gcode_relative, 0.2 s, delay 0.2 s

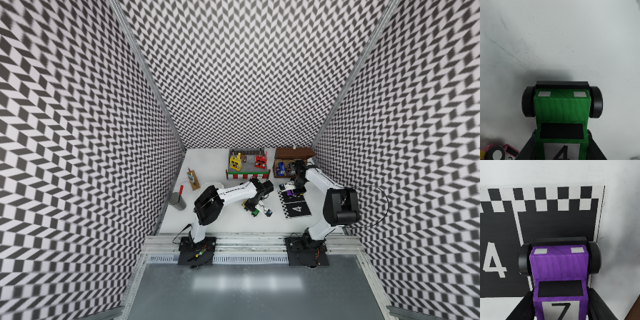R 292 -288 77, 1 -1 -100, 99 13 1, 42. L 186 -8 75, -2 2 -100, -79 62 3, 38. Camera -112 59 896, 63 1 -77, 0 -100 -1

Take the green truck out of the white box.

T1 G91 G1 X0.0 Y0.0 Z0.0 A0.0 B-0.1 C0.0 S0.0
T2 G91 G1 X-0.4 Y0.3 Z-0.3 A0.0 B0.0 C0.0 S0.0
